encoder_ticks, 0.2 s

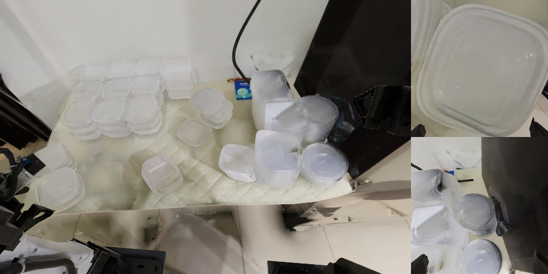R joints -18 53 65 -49 -16 -10, 278 -271 297, 82 2 -58, 2 -100 -2, 92. L joints 73 88 55 -58 22 106, 130 447 71, 35 -12 -93, -51 -85 -8, 91. Camera 1 14 568, 57 6 -82, 8 -100 -2
1839,2652,2784,1492,1870,1931,92,2878,3053,2674,1383,2298,3250,91

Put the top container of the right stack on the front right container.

1839,2652,2784,1492,1870,1931,92,2895,3024,2732,1309,2294,3275,92
